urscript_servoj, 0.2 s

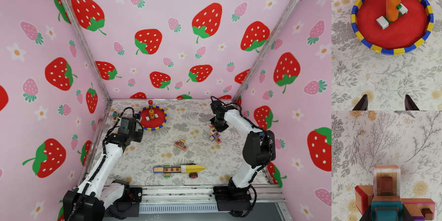R joints 9 103 82 -61 16 69, 368 -288 122, 18 -24 -95, -87 -49 -4, 31. L joints -12 63 52 -40 2 2, 297 233 193, 61 -17 -77, -27 -96 0, 44. Camera -114 86 904, 63 -2 -78, -2 -100 2
servoj([0.1599, 1.8047, 1.4376, -1.0606, 0.2722, 1.2076]) # right
rq_move(170) # right
servoj([-0.2075, 1.1017, 0.9111, -0.6942, 0.0300, 0.0420]) # left
rq_move(135) # left

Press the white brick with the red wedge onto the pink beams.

servoj([0.2351, 1.8303, 1.5132, -1.1304, 0.2769, 1.2473]) # right
rq_move(255) # right
rq_move(133) # left
